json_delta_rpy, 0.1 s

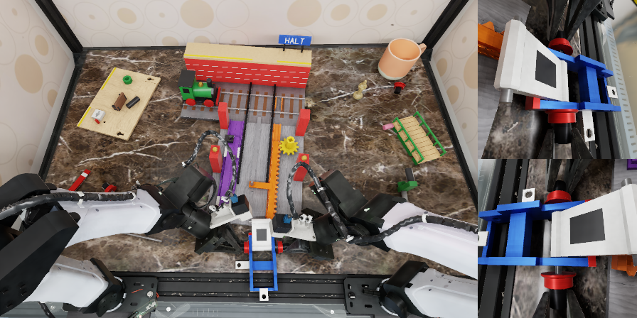R 103 -94 23, -19 61 -77, 98 4 -21, 16. L 102 32 23, -36 -72 -59, -84 -3 54, 15. Camera -3 5 702, 43 3 -90, 1 -100 -3

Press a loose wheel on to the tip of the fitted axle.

{"right": {"position": {"x": -0.2, "y": -1.7, "z": -0.7}, "rotation": {"roll": -0.3, "pitch": 0.2, "yaw": -0.1}, "grip": 0.00}, "left": {"grip": 0.00}}
